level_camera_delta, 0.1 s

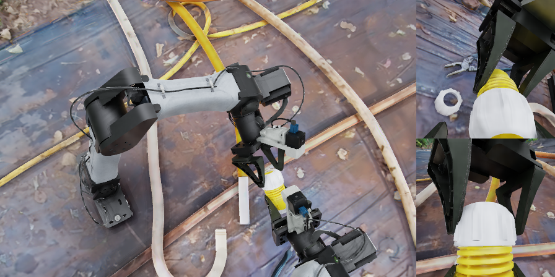R 147 862 130, -40 35 85, 91 1 42, 42. L 131 852 175, 37 47 -80, -64 -49 -59, 70. Camera 1003, 0 96 29, 100 0 0

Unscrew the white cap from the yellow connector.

R500500500500500500458 L498490493501501497501
